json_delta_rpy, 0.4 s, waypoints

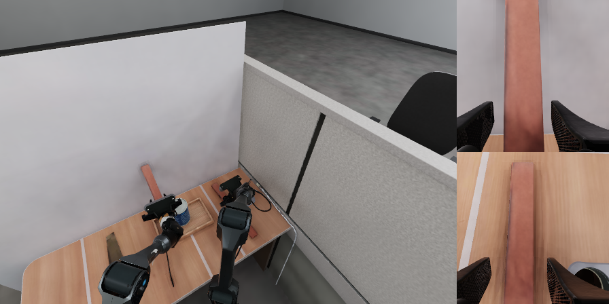R 358 -384 59, 52 4 -86, 7 -100 0, 56. L 440 -64 180, 97 1 -23, 2 -100 1, 56. Camera -177 -71 973, 63 -36 -69, -49 -87 0

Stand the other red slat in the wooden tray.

{"right": {"position": {"x": 1.1, "y": 2.0, "z": 0.9}, "rotation": {"roll": -0.1, "pitch": 0.0, "yaw": 0.1}}, "left": {"position": {"x": -30.9, "y": 51.9, "z": 38.8}, "rotation": {"roll": -9.8, "pitch": 2.9, "yaw": 1.9}}}
